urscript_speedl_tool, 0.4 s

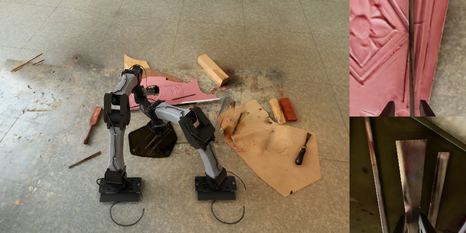R -68 948 457, -1 100 0, 79 0 -62, 17. L -165 935 659, 19 98 5, 25 0 -97, 30. Camera 980, 2 86 51, 100 -2 0

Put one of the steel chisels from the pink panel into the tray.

speedl(in_tool([0.000, 0.000, 0.000, 0.00, 0.00, 0.00]), a=5) # right
rq_move(255) # right
speedl(in_tool([-0.006, 0.007, 0.007, -0.04, 0.00, -0.01]), a=5) # left
rq_move(172) # left
